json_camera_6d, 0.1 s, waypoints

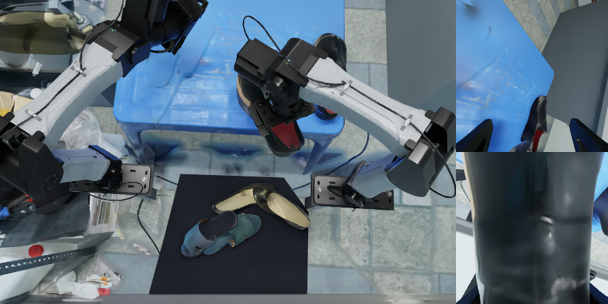R 113 -69 820, 4 29 96, 90 -42 9, 78. L -76 -297 816, 48 -46 75, 56 -51 -66, 83. Camera 1455, 0 -20 -98
{"right": {"position": [0.113, -0.069, 0.820], "rotation": [-0.425, -0.861, 0.278, 0.904, -0.418, 0.089], "gripper": 0.078}, "left": {"position": [-0.076, -0.297, 0.816], "rotation": [-0.683, -0.731, -0.012, 0.555, -0.508, -0.659], "gripper": 0.083}}

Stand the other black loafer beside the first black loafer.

{"right": {"position": [0.123, -0.134, 0.802], "rotation": [-0.252, -0.935, 0.251, 0.967, -0.239, 0.084], "gripper": 0.038}, "left": {"position": [-0.075, -0.297, 0.816], "rotation": [-0.680, -0.733, -0.011, 0.556, -0.506, -0.660], "gripper": 0.083}}
